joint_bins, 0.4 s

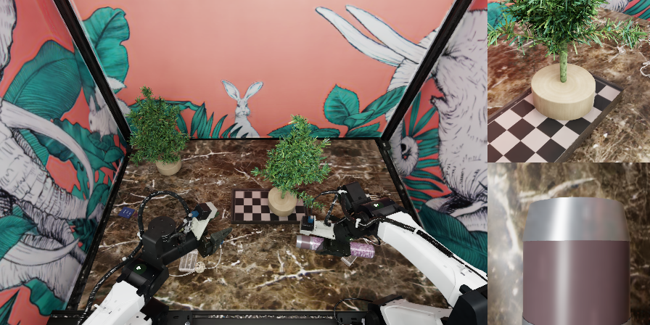R joints 19 69 51 -57 -23 -58, 194 -162 122, 4 44 -90, 98 -17 -4, 38. L joints -29 37 20 2 25 6, 221 120 212, 60 -76 -25, -78 -62 1, 61. Camera -116 55 880, 64 0 -77, 0 -100 0

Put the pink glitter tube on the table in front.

174 144 126 158 136 157 73 128 128 128 128 128 128 166
